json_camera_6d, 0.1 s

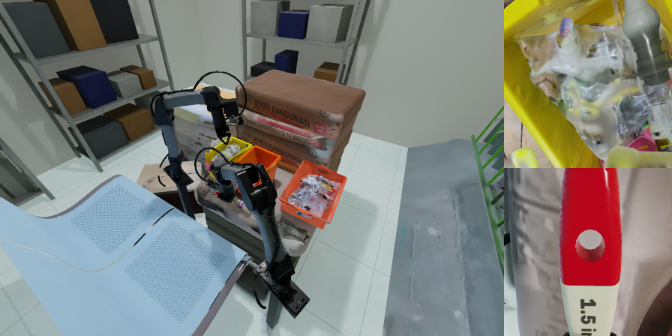R -103 154 1060, 6 57 82, 46 -74 49, 20. L -144 -156 1114, 11 63 77, 32 71 -63, 75. Camera 841, 0 -75 -66
{"right": {"position": [-0.103, 0.154, 1.060], "rotation": [-0.884, -0.349, 0.310, 0.463, -0.741, 0.487], "gripper": 0.020}, "left": {"position": [-0.144, -0.156, 1.114], "rotation": [0.941, -0.313, 0.128, 0.321, 0.707, -0.630], "gripper": 0.075}}

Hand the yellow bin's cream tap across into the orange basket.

{"right": {"position": [-0.101, 0.161, 1.064], "rotation": [-0.885, -0.332, 0.326, 0.459, -0.735, 0.498], "gripper": 0.000}, "left": {"position": [-0.144, -0.156, 1.114], "rotation": [0.942, -0.311, 0.128, 0.320, 0.707, -0.631], "gripper": 0.034}}
